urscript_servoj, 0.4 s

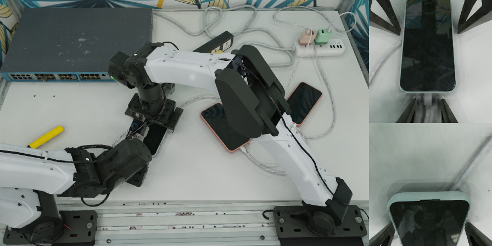R joints 55 140 117 -68 1 77, 274 75 14, -1 -2 -100, -39 -92 2, 93. L joints -65 73 15 -1 -26 -34, 168 119 15, 58 -23 -78, -39 -92 -2, 31. Camera -141 2 714, 51 -1 -86, -2 -100 -1
servoj([0.9559, 2.4483, 2.0460, -1.1805, 0.0214, 1.3489]) # right
rq_move(0) # right
servoj([-1.1362, 1.2656, 0.2648, -0.0235, -0.4535, -0.5906]) # left
rq_move(170) # left

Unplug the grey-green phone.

servoj([0.9559, 2.4436, 2.0370, -1.1723, 0.0214, 1.3489]) # right
servoj([-1.1344, 1.2814, 0.2588, 0.0104, -0.4545, -0.5874]) # left
rq_move(172) # left
